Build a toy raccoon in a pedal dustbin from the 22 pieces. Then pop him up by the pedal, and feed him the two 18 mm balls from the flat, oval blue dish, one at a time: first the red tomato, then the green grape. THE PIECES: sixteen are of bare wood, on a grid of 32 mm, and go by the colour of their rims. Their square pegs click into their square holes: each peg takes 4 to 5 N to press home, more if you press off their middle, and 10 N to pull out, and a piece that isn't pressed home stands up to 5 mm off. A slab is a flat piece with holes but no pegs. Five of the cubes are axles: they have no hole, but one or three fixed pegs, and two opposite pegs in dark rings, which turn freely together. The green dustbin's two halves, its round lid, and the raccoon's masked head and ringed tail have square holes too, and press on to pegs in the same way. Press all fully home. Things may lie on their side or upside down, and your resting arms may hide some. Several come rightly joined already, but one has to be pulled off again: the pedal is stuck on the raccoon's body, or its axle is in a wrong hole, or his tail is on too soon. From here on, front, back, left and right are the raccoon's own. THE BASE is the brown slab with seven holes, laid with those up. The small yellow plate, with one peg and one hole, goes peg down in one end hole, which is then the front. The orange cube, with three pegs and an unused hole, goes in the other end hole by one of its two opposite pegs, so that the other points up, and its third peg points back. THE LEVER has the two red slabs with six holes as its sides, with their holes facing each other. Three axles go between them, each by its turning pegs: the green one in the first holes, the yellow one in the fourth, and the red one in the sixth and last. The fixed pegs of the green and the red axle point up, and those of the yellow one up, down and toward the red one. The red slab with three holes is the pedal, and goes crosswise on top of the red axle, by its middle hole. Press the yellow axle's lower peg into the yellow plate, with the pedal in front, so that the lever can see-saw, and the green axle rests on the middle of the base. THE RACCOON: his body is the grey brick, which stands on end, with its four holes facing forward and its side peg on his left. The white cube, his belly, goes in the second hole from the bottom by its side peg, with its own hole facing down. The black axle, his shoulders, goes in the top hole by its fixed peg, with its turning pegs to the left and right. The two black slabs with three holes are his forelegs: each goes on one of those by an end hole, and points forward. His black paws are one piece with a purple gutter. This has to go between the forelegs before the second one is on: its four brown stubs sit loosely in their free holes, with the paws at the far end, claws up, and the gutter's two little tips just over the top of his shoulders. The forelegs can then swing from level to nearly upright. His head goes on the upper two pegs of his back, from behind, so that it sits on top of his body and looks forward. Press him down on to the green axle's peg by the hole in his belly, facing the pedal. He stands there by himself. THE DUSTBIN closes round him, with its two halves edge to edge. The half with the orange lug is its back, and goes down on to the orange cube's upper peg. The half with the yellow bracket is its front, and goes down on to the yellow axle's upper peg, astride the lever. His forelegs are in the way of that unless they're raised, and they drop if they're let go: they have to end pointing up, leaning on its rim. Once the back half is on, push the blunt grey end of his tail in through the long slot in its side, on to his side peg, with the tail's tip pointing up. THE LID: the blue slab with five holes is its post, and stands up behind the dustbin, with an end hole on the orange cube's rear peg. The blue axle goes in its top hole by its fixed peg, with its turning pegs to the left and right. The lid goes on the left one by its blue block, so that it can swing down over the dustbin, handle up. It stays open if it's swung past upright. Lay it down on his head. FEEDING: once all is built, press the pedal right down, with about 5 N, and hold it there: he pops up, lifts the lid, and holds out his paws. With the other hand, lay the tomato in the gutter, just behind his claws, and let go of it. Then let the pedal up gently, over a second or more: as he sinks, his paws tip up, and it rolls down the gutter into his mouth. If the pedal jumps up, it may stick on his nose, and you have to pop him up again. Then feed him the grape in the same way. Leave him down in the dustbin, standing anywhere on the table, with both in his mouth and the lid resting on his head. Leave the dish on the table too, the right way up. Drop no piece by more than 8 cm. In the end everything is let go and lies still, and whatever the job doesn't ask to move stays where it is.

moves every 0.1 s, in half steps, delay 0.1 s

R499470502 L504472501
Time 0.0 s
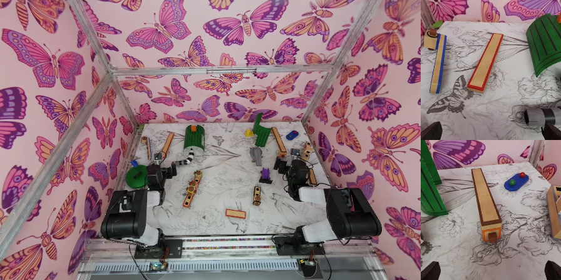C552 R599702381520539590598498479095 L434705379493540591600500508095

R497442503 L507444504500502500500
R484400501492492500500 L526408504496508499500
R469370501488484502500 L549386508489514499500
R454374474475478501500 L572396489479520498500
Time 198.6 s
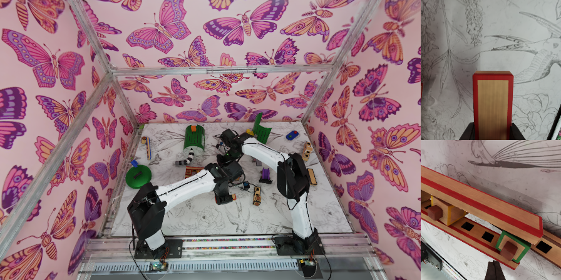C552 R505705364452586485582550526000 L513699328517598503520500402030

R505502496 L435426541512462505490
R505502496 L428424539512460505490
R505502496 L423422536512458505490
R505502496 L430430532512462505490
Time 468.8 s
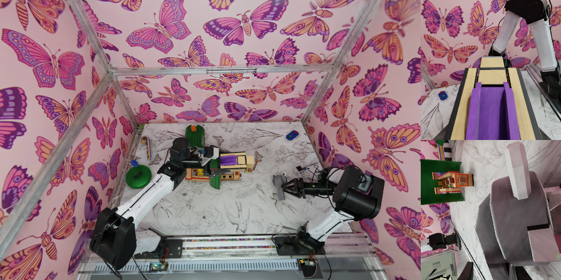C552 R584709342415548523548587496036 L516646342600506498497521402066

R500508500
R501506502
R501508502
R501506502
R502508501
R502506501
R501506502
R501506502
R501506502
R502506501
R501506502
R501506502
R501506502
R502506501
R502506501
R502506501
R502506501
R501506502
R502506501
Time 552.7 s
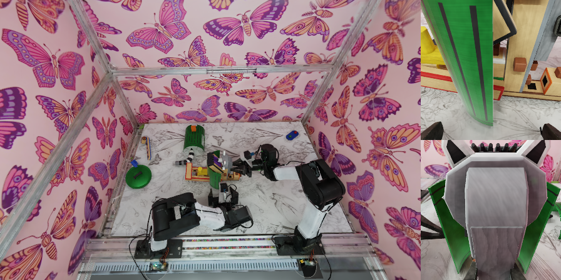C552 R520693363401513501501499600028 L509709343489533594599501511092

R508562493473510485490
R505540496483506491490
R502520499490504495490
R499504498495500497490
R499502498498500499490
R498498501500500500490
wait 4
R500498500500500500525
R500498500500500500525
R498498501500500500522
hold
hold
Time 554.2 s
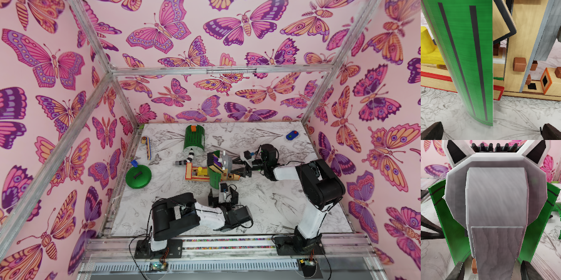C552 R520693363401513501501499600051 L509709343489533594599501511092

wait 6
R529492506501502498500 L514482492503498491462
R558488512503506495500 L526464484505496482462
R557486508503504497500 L528462483507498481480
R553472524512510490500 L538442486510494470500
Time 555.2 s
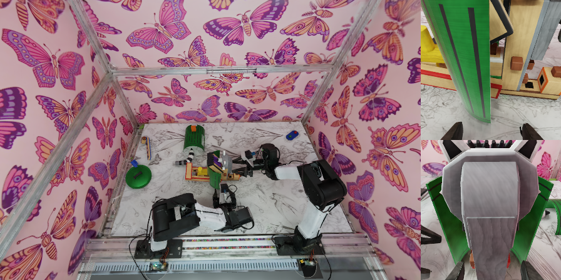C552 R524693365401515504504499600051 L511708342490533594599498511055

R537466533518514484500 L537428491512490463500
R525472526516510485500 L532432496510490465500
R519472534519516480500 L534420496513490460500
R515478542517522474500 L530414497514490458500
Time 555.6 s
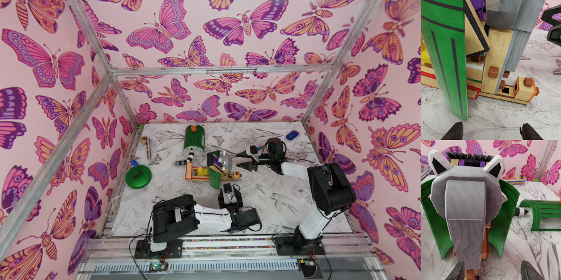C552 R528688370402519510508490599051 L517702340493532594598485513055

R512486534514520477500 L525422499514492462500
R514472540518522476500 L529408498514492456500
R518466545520526471500 L530398497515490452500
R520454550526528467500 L536384495515490445500
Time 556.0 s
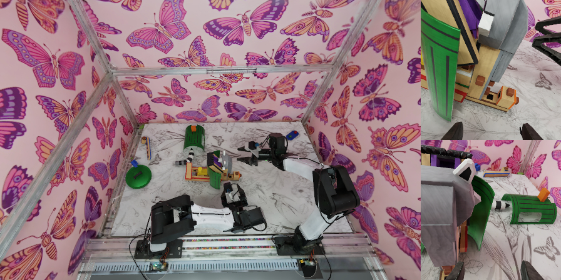C552 R530684378407529524518479596051 L522694340495529595593468515055

R521444550529530464500 L536374493515490439500
R528440544528532462500 L525374492515490439500
R533444540526532461500 L520374492515488439500
R542442535526534461500 L515372493513488440500
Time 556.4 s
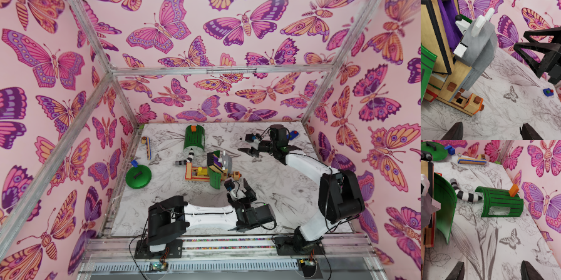C552 R532674386417537542527461588051 L528679339499525597581443516055

R547438532525534459500 L511370495513488440500
R553434524525534459500 L494364514513486446500
R556426519525534459500 L481358533512482450500
R557432508522530462500 L467384556508480470500
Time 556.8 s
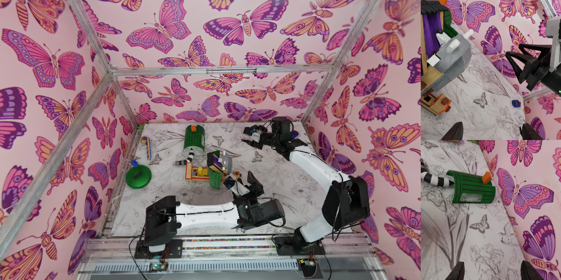C552 R538663392433543560532444577051 L532664340500521598562423516055

R555440502518528463500 L454412575503480491500
R553446496515526466500 L447440581500482508500
R552448492513526469500 L449456578496486520500
R553444488513524469500 L454460577495492525500
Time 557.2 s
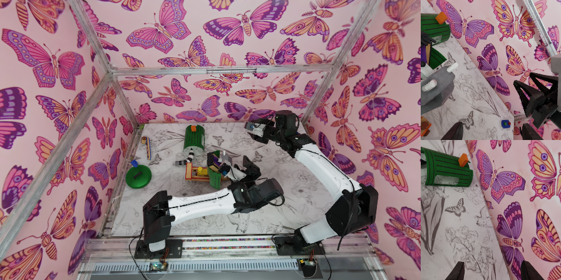C552 R544653394449546572531431566051 L526654351490519598556420522055

R556438485514524471500 L457464578492494528500
R542452487512518478500 L472474552494498521500
R545452484510518478500 L473472550493500519500
R548452479509518476500 L471472555493500519500
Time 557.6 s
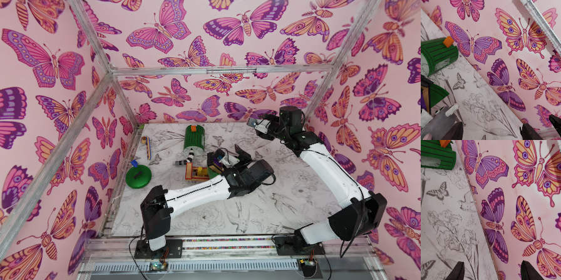C552 R550645394462546580529424558051 L518652363481521596565430529055

R554440477513522473500 L464472567492498523500
R542448479511516480500 L471470557494498514500
R544444474513516479500 L471472555495500516500
R549446470510518478500 L471476555493500519500
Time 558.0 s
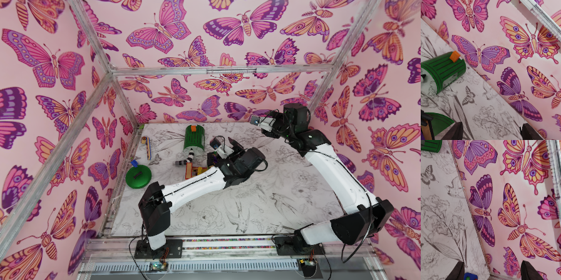C552 R556638392474545585526418551051 L512650372474523594571439534055

R557442466511522474500 L461478564491500524500
R544452472509516481500 L468478554495498516500
R545452470509516481500 L468476552495500516500
R547456469506518479500 L466474552493500517500
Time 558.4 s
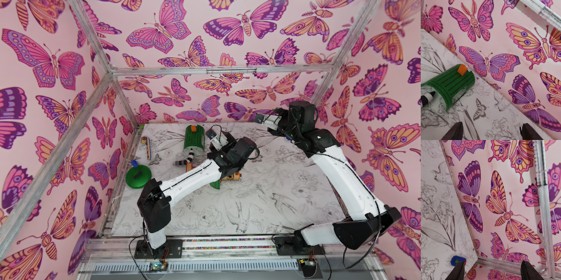C552 R562630389485543589522414545051 L504649380468524592577450540055

R552450463508520477500 L454474562492500521500
R553446461508520479500 L442470570492498521500
R554446458508520479500 L439472567491498524500
R554450458508518479500 L442470564491500524500
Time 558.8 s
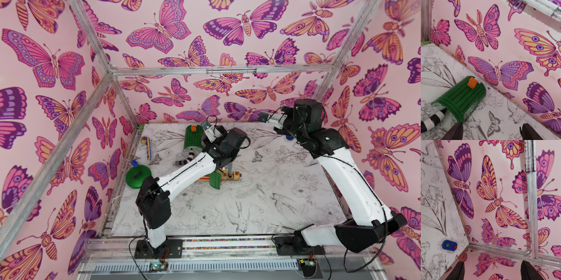C552 R568623385496540591518410540051 L495649389462525589581462545055

R548458460507516481500 L443468561491502524500
R545466463505516482500 L440468558491502524500
R539466465504514484500 L438466559492500523500
R530474474502512487500 L463468543496502514500
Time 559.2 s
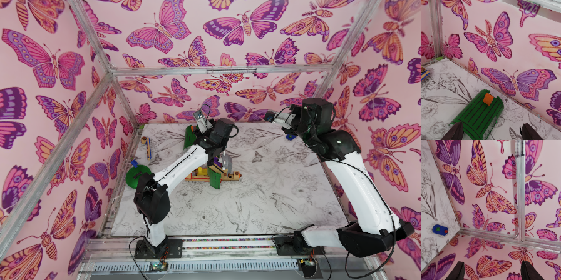C552 R574617380506537593514408536051 L483647397455526586584478550055

R528478475503510489500 L460468541496504514500
R528480475503510489500 L454466541496504516500
R529478472503510489500 L439464546495502518500
R527476473503508491500 L425460548496498520500
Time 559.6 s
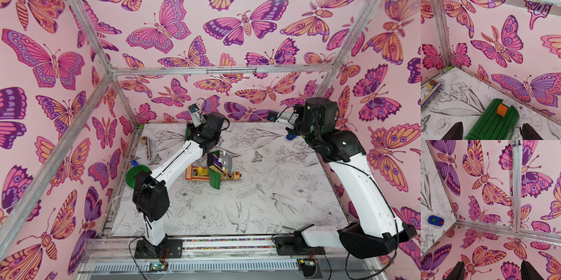C552 R577615378512536593511407535051 L475646403451527583585490552055

R525476473504508493500 L425458548494500521500
R522478477504506493500 L429458547494500523500
R518482482502506493500 L456462534498504515500
R512486486503504495500 L456464532498504515500
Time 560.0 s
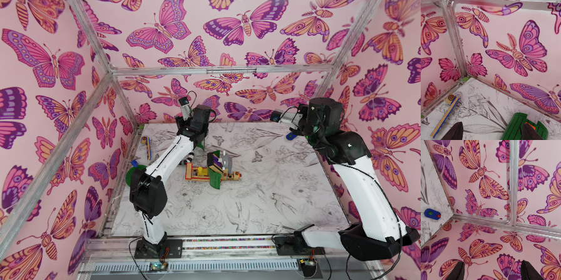C552 R579612376515535593510406533051 L460645409445526579583505556055

R509490489 L447462533496504516500
R508494491 L432458537495502518500
R508496491 L419462542496502520500
R508496491 L420468541494504521500
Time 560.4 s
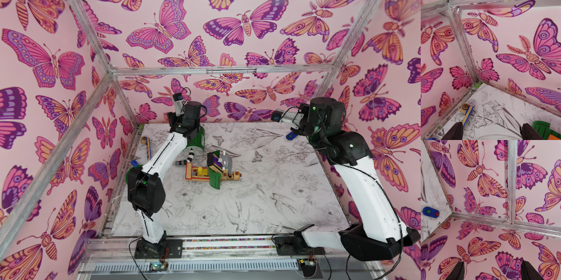C552 R580612375516534593509406533051 L450643413441526576581517557055

R508496491 L427474543494508521500
R508496491 L459502550494516514500
R508496491 L486524557496524507500
R506496492 L509540558496530501500
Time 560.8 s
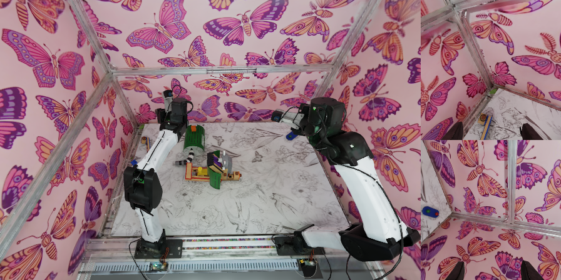C552 R580611375516534593509406532051 L437645418439526574579530554055

R503500497 L532554551498532494500
R500504500 L546558547501532489500
R499508502 L557556541504532484500
R499508502 L548530533508524485500
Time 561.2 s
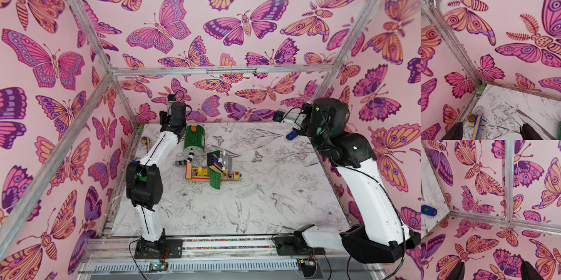C552 R581610374517532593509405531051 L440657423448532579585533542055

R499508502 L549530529507524483500
R499508502 L554534527509524481500
R499508502 L564550526508526477500
R499508502 L555536523509522481500
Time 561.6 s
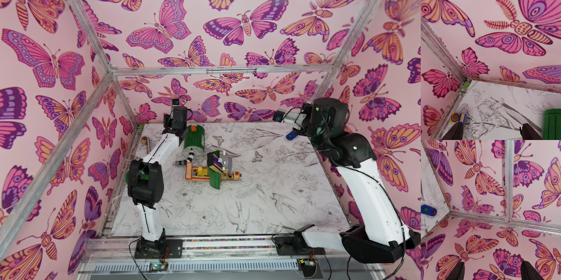C552 R581610374517532593509405531051 L445665426458537583590529532055

R499508502 L559538522508522479500
R499508502 L560534519508522477500
R499506502 L562538519509522474500
R499504502 L568550517504524474500
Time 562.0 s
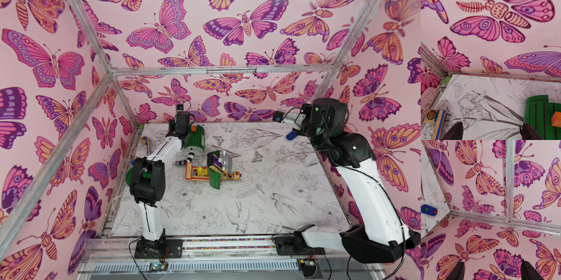C552 R581610374517533593509406532051 L451676427468543584594524523055

L572558516504526472500
L563542514504522474500
L563538514504522474500
L561534515506520473500
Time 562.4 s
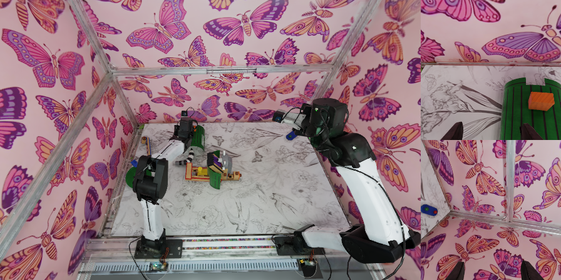C552 R581611374517533593509406532051 L458688426480550584598517513055

L551520516508516477500
L549524516506514479500
L544518520507514481500
L542514521507512481500
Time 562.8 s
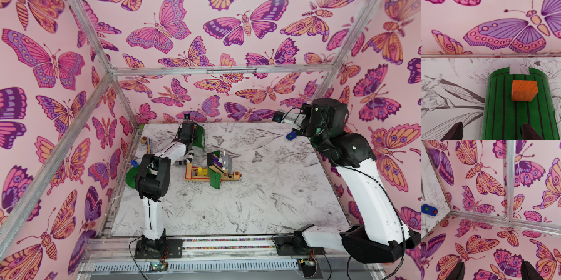C552 R581611374517533593509406532051 L463695427488553584599510507055

L537510520507512483500
L534502521510510484500
L532496522510508486500
L528492523510508486500
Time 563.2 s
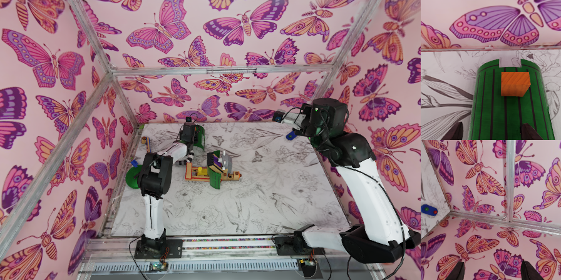C552 R581611374517533593509406532051 L466701428493556583600506504055

L525486522511506488500
L522482525511506488500
L519480528513504488500
L518480530513504488500
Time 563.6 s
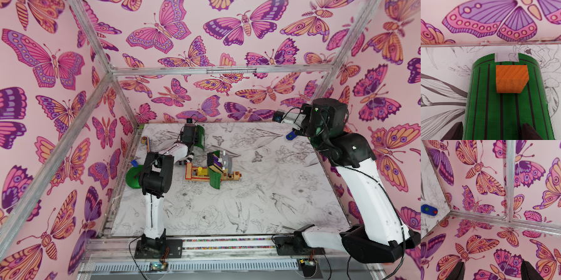C552 R581611374517533593509406532051 L467704428495557582600505502055

L516474531514504490500
L515466529515502489500
L516464524514502490500
L515464523514502490500
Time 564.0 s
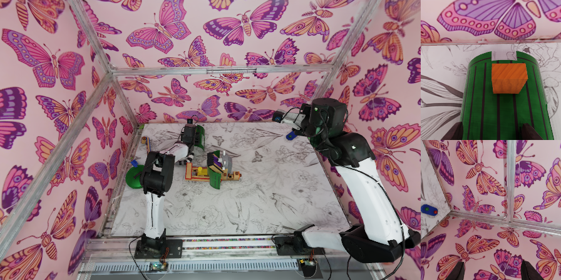C552 R581611374517533593508406532051 L468706428497558582600504501055

L513464523514502492500
L513466523514502492500
L511466524514502492500
L511464524514502492500
L511464524514502492500
L513466523514502492500
L513466523514502492500
L513466523514502492500
L511466524514502492500
L511466524514502492500
L511468522512502492500
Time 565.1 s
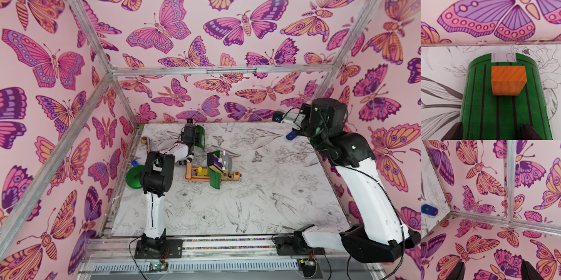C552 R581611374517533593508406532051 L468705429497557582600504501055

L510472518510502493500
L509474516510502493500
L509476516510502493500
L509476516510502493500
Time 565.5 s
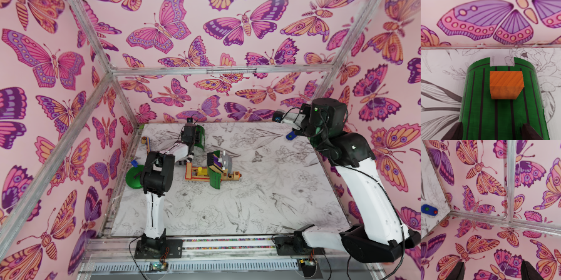C552 R581611374517533593508406532051 L468704430497556583600503501055

L508478514508502493500
L510478514508502493500
L508478514508502493500
L508478514508502493500
L508478514508502493500
L508478514509502495500
L508478514509502495500
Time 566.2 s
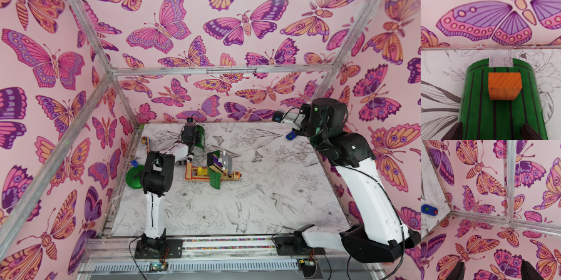C552 R581611374517533593508406532051 L469704430498555583600502501055

L508480512509500495500
L507482510507500496500
L505484511505500496500
L503484510505500496500
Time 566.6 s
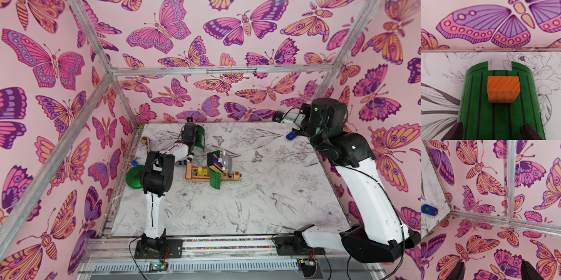C552 R581611374517533593508406532051 L469703430499555584600501501055

L503486510505500496500
L504488507
L504488507
L504488507
L502488508
L504488507
L504490507
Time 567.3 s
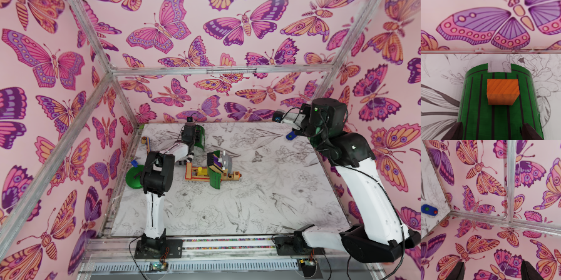C552 R581611374517533593508406532051 L469702431499554584600501501055

L504492505
L502492506
L501494504
L512492519506502498500
L523490533508504498500
L523490535508504498500
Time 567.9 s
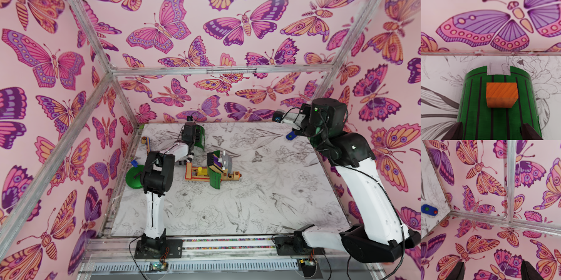C552 R581611374517533593508406532051 L469702431499553585600500501055

L516496531505504496500
L510502524
L505504524
L502508520
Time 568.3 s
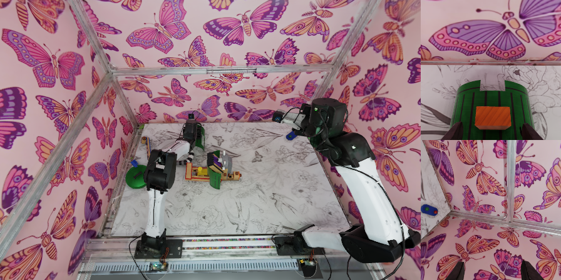C552 R581611374517533593508406532051 L471702437501551586600499500055

L500506515
L500506513
L498506513
L496508516
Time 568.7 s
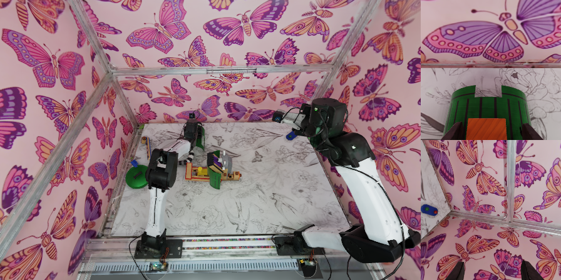C552 R581611374517533593508406532051 L472703439502550586600498499055

L495508512
L494508506
L492506502
L492504502
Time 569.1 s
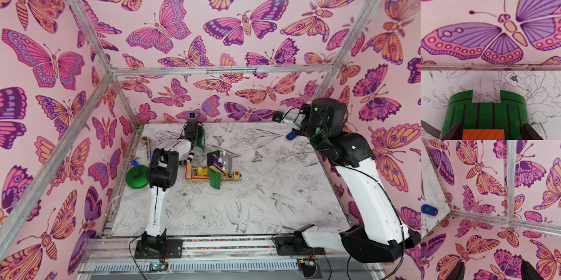C552 R581611374517533593508406532051 L473704441502550587600498499055

L492504502
L492504502
L492504500
L492506500
L494506500
L496506499
L496506499
L496504499
L496506499
L496506499
L496506499
L496504499
L496506499
L496504499
L498504499
L498504499
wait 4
L498502501499500502460
